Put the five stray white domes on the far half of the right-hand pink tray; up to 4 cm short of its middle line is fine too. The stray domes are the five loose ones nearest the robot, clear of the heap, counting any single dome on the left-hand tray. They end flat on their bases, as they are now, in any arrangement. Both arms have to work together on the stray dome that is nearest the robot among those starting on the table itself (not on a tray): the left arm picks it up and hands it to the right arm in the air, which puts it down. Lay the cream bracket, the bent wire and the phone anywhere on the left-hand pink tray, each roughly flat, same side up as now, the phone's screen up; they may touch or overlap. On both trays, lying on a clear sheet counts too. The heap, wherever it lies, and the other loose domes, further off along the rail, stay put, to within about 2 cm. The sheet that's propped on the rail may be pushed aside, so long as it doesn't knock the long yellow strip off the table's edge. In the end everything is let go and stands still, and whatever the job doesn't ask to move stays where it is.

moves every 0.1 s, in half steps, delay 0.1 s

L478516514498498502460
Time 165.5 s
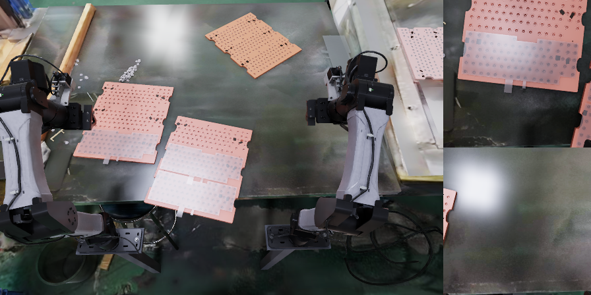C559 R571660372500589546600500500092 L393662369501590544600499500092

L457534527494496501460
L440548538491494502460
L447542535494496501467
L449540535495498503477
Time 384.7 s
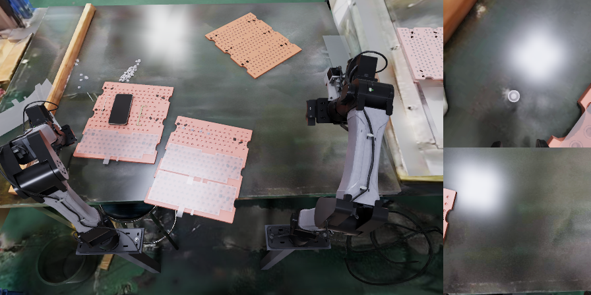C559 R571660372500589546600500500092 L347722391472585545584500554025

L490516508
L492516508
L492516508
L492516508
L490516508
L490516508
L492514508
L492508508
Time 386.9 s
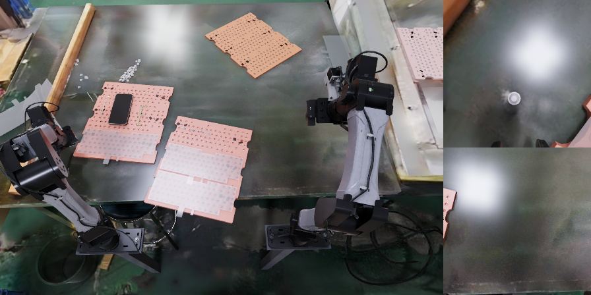C559 R571660372500589546600500500092 L346725392472585544584500554025

L495494505
L494504507
L491510510
L489518514
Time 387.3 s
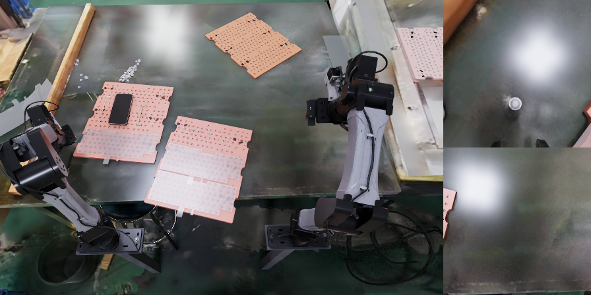C559 R571660372500589546600500500092 L345725393471585544584500555025

L489520514
L486518515
L486516515
L486516517
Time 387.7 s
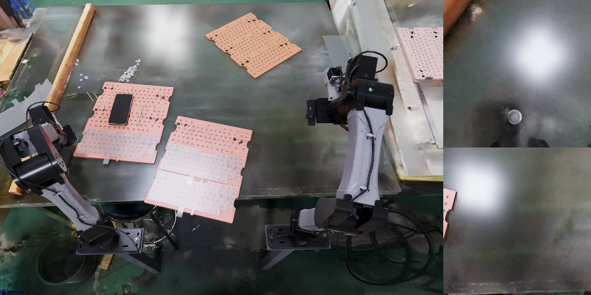C559 R571660372500589546600500500092 L344728395472585544584500555025

L486514515
L488510509
L490510508
L490510506
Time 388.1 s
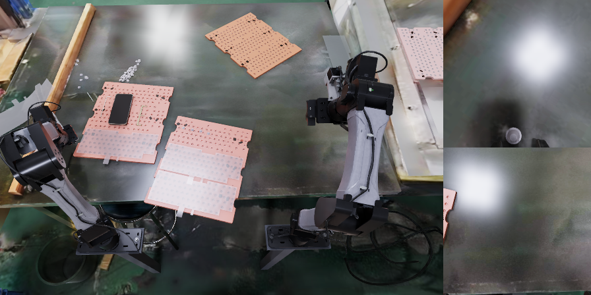C559 R571660372500589546600500500092 L343731398471585544584500555025

L490510506
L491514502
L494516499498500500500
L494512499
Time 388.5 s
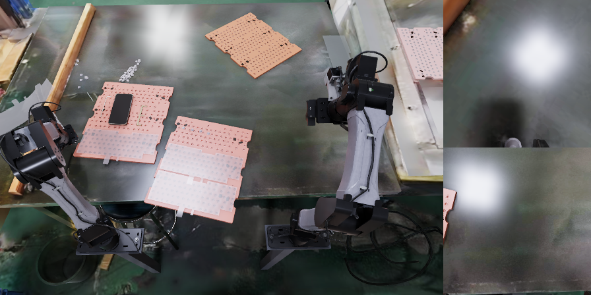C559 R571660372500589546600500500092 L342732399471585544584500555025

L497512495
L497512493
L500512492
L500512492
L500512490
L500512490
L500512490
L500512490
L500512490
L500512492
L500510492
L500510492
L500510490
L500510490
L500512490
L500510490
L500510490
L500512490
L500512490
L500510490
L500510490
L500510490
L500512490
L500510490
L500510490
L500510490497500497484
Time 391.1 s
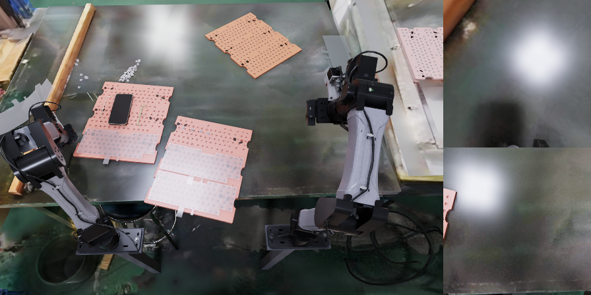C559 R571660372500589546600500500092 L341732400471584545584500555025

L500510490497500497484
L504510493497502497492
L508510494
L506510493
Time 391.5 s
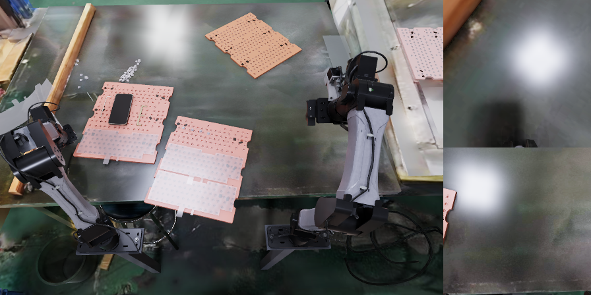C559 R571660372500589546600500500092 L341732399470584545583500555011

L508510494
L508510494
L508510494
L508510494
L508510494
L507492497500502498500
L506474501506502501500
L503456505509502504500
L503438507513502507500
L502420511516504510500
L501404513520504513500
L502412511518504510500
L505432507513502507500
L507452506509502506500
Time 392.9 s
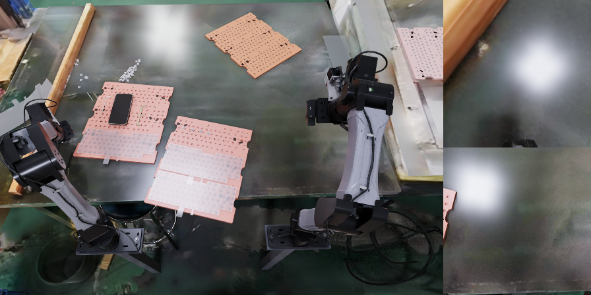C559 R571660372500589546600500500092 L340726400468581549583500555011

L507458504507502504500
L507458504507502504500
L507458504509504504500
L507458504509504504500
L507458504509502504500
L507458504509502504500
L507458504509502504500
L507458504509502504500
L507458504509502504500
L505462505507502504500
